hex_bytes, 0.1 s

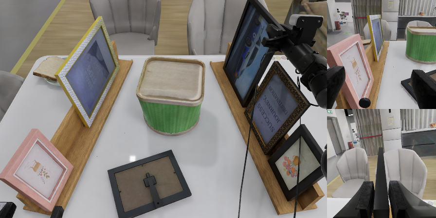R 332 391 665, -17 1 99, 98 13 16, 17. L -276 520 179, 5 6 100, 100 6 -5, 83. Camera 706, -1 75 67, 100 1 0

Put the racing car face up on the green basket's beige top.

8018077FB8028017F4FFF800800800800800800000
